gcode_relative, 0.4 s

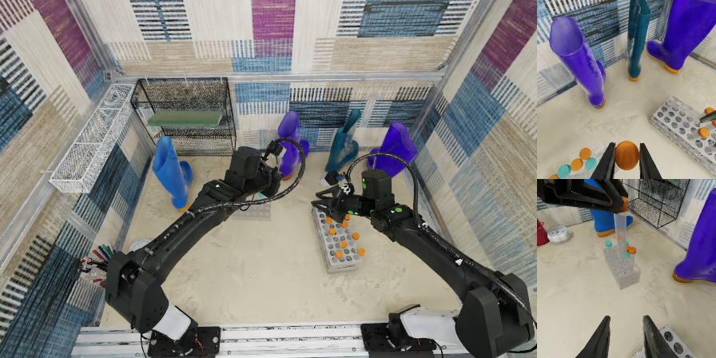R 332 -91 227, 46 77 -43, 86 -51 0, 30. L 386 29 285, 65 -57 -50, -66 -75 0, 20. Camera -114 60 889, 62 0 -78, -2 -100 -1

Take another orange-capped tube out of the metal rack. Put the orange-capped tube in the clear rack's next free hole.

T1 G91 G1 X-4.9 Y-42.9 Z-32.6 A-11.4 B5.4 C3.8 S31.1
T2 G91 G1 X47.1 Y29.5 Z-17.1 A-0.8 B0.4 C0.3 S13.2
